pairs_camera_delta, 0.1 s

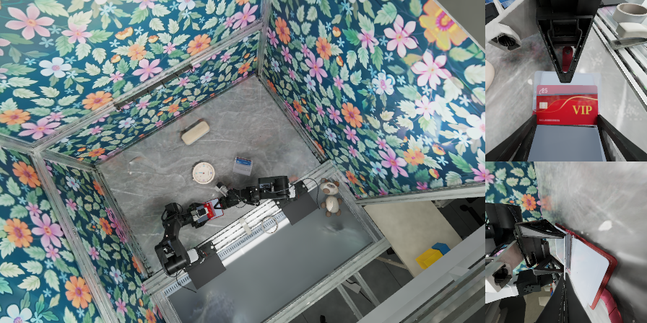R -146 251 1325, -84 43 33, 39 5 92, 2. L -209 282 1336, 74 -18 65, 38 91 -18, 85. Camera 1388, 0 -21 -98

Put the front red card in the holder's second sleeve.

R: position x=+0 y=+0 z=+0 rotation rx=+0.5 ry=-0.1 rz=+0.0 grip=-2 | L: grip=+11
